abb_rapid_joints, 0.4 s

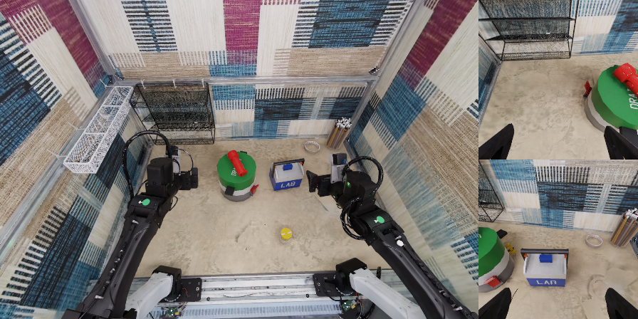R joints 17 45 45 -17 7 3, 307 -234 282, 93 15 -33, 16 -99 -1, 93. L joints -11 57 59 -32 -6 -3, 331 258 284, 86 -7 -51, -8 -100 -1, 93. Camera -113 60 882, 63 -1 -78, -3 -100 -1
T_ROB_R: MoveAbsJ [17.4,45.3,44.7,-17.4,7.2,3.0], vmax, fine, tool0;
T_ROB_R: g_MoveTo 92.8;
T_ROB_L: MoveAbsJ [-11.3,57.0,59.3,-31.7,-6.0,-3.1], vmax, fine, tool0;
T_ROB_L: g_MoveTo 92.8;

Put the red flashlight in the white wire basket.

T_ROB_R: MoveAbsJ [40.9,61.5,78.7,-65.4,22.8,23.6], vmax, fine, tool0;
T_ROB_L: MoveAbsJ [-29.8,59.5,78.9,-67.1,-15.7,-16.8], vmax, fine, tool0;
